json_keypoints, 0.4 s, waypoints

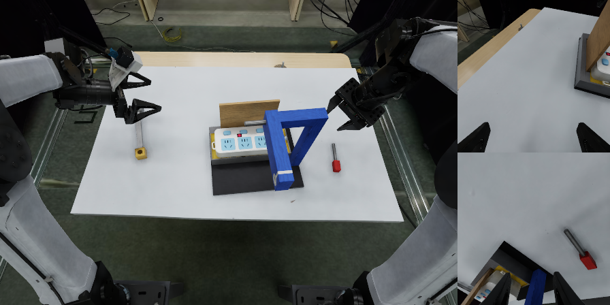R 402 -249 95, 10 27 -96, -71 -66 -26, 46. L 459 212 110, 37 -79 -49, -90 -43 0, 94. Camera 58 1 574, 46 2 -89, 2 -100 -1
{"right": {"points": [389.7, -281.4, 209.5, 425.1, -227.3, 103.1, 378.5, -270.8, 86.0]}, "left": {"points": [414.5, 306.5, 169.1, 407.7, 187.7, 110.0, 510.9, 236.4, 110.4]}}

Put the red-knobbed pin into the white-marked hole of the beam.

{"right": {"points": [319.3, -282.8, 196.4, 364.9, -242.5, 87.8, 346.6, -305.3, 77.0]}, "left": {"points": [414.6, 306.4, 169.2, 407.5, 187.5, 110.1, 511.2, 236.4, 110.5]}}
